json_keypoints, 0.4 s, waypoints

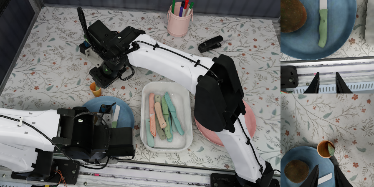R 278 166 99, 9 43 -90, 81 -55 -18, 28. L 55 114 81, 19 -6 -98, -4 -100 5, 29. Camera -105 2 703, 50 4 -87, 9 -100 0
{"right": {"points": [267.6, 115.0, 207.0, 258.3, 179.8, 103.6, 297.6, 153.1, 94.6]}, "left": {"points": [31.9, 120.7, 198.8, 54.1, 89.4, 82.5, 55.9, 138.1, 80.0]}}

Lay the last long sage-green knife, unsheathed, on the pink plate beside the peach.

{"right": {"points": [182.8, -19.8, 221.3, 200.3, 44.7, 118.7, 224.8, 3.2, 108.6]}, "left": {"points": [31.2, 121.7, 200.2, 53.2, 91.2, 83.8, 55.1, 138.6, 81.4]}}
